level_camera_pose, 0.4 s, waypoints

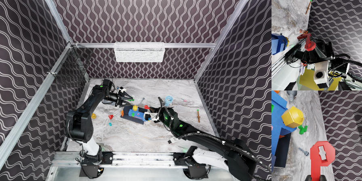R 105 697 383, -56 36 75, 19 -82 54, 9. L -42 637 407, 96 27 -11, 29 -93 24, 51. Camera 890, 0 79 62, 100 0 0
R526674346444536575519418554009 L490659352596527489529407524051

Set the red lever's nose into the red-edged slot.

R519661349433516573516408535000 L491655351598516488519406527050
